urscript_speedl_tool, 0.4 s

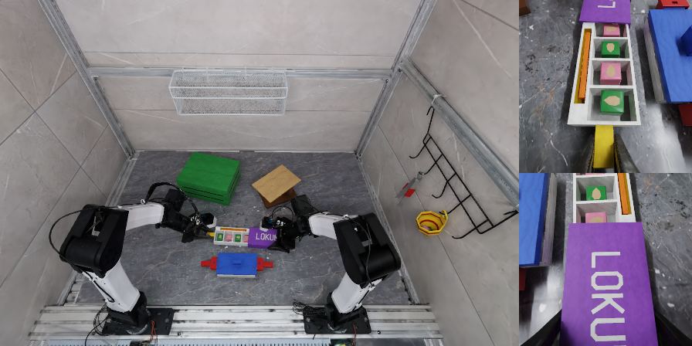R 58 856 405, -66 74 8, 9 -2 100, 70. L -179 845 414, 73 69 -1, -3 1 -100, 16. Camera 877, 1 76 65, 100 -1 0

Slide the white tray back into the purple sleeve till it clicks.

speedl(in_tool([0.000, 0.001, -0.001, -0.01, 0.00, -0.01]), a=5) # right
rq_move(92) # right
speedl(in_tool([0.002, -0.005, 0.015, -0.02, 0.03, 0.02]), a=5) # left
rq_move(255) # left
